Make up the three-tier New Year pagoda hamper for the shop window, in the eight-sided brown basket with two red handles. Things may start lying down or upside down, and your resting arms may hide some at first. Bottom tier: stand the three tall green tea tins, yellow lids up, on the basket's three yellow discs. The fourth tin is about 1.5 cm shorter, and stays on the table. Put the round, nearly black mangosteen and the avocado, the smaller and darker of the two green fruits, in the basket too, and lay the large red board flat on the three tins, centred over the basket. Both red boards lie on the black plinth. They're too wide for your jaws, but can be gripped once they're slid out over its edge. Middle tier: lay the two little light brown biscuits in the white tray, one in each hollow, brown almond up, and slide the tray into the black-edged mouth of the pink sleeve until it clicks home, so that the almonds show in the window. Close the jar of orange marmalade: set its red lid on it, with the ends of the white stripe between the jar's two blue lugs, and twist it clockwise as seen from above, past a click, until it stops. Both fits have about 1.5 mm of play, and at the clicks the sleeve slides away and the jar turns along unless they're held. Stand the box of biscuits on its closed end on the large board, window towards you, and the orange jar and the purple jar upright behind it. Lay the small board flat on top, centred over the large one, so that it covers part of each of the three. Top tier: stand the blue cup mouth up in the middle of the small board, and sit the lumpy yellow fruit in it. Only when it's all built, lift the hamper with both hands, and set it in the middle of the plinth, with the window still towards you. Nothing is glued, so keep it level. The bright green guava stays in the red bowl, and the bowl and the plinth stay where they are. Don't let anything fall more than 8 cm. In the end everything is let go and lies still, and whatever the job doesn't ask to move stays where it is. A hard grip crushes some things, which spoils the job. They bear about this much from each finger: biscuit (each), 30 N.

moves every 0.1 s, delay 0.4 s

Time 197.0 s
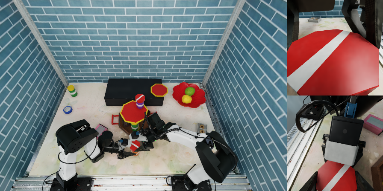C551 R492695322421559480477501597057 L492712322596527498498500400046

hold
hold
hold
hold
R500501500
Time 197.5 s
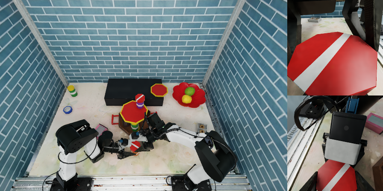C551 R493696321422559480477502597057 L492712322596527498498500400046

R500502500
R501504500
R501504501
R500503501
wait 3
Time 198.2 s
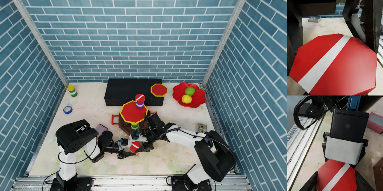C551 R493697321422559480477503597057 L492712322596527498498500400046

hold
R501501501
R501503501
R501503501
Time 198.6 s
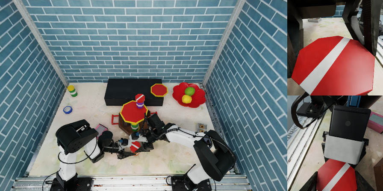C551 R492697321422559480477503597057 L492712322596527498498500400046

R501502501
hold
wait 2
R501501501
R502503501
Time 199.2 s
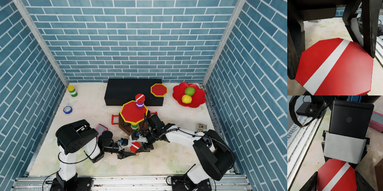C551 R493698321422559480477503597057 L492712322596527498498500400046

R502504501
R502505501
R502504501
R502503500
R502502500
R502501500
R502501500
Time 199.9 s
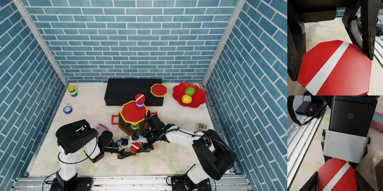C551 R493699321422559480477502597057 L492712322596527498498500400046

R502501500
R502501500
hold
hold
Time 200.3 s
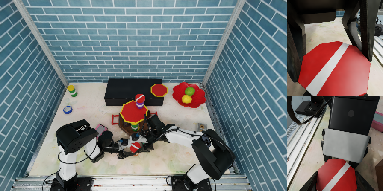C551 R493699321422559480476502597057 L492712322596527498498500400046

hold
hold
hold
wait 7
R498499508500511501490
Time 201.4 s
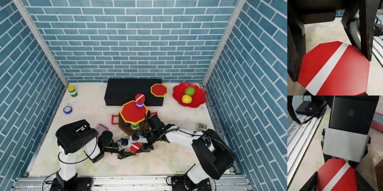C551 R493699321422559480476502597057 L492712322596527498498500400046

R495497516502521502490
R496497516502527501490
R497497515502530499490
R499498515502531499490
R501498515502532499490
R502499515502532499490
R503499514501532499490
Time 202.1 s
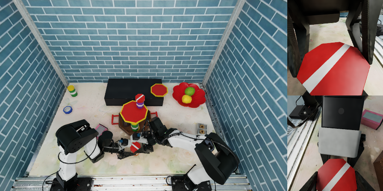C551 R492700321419557490490503599057 L492712322596527498498500400046

R505500514501531498490
R506502513501531498490
R507502514501531498490
R508501514502531499490
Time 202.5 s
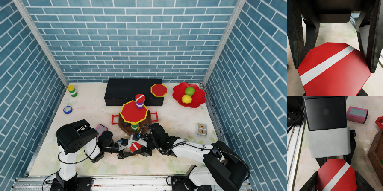C551 R492700321419558507511503599057 L492712321596527498498500400046

R509501513502530499490
R508500513502530500490
R508500513502530500490
R509500512502530501490
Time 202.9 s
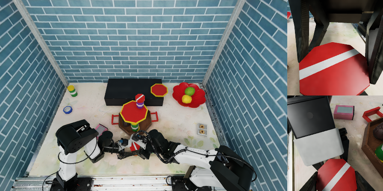C551 R491700321424559526535504594057 L493712321596527498498500400046

R510500512502530501490
R510500512502530501490
R510500511502531500490
R511500510502531499490
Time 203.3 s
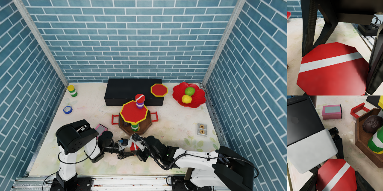C551 R491700321430559540552503586057 L492712321596527498498500400046

R507501507502527498490
R503501503502521498490
R503501503502515498490
R503501503501510499490
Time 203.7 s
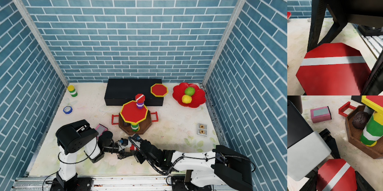C551 R490700322441559555571504571057 L492712321596527498498500400046

R502501502501506500490
R502501501501504500490
R502501501501504500490
R502501501501504500490
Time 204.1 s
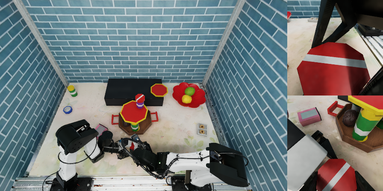C551 R490700322452559565581502558057 L492712322596527498498500400046

R502501501501504500490
R502501501501504500490
R501501501501504500521
R501501501501504500521
R501499502502504500516
R496492501502502503500
R494491501502500503500
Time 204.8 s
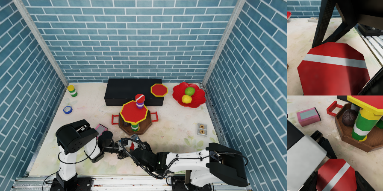C551 R490700322453560565582502557059 L492712322596527498498500400046

R493490501502499504500
R490474499503499508500
R490474498503499507500
R491476499503499507500
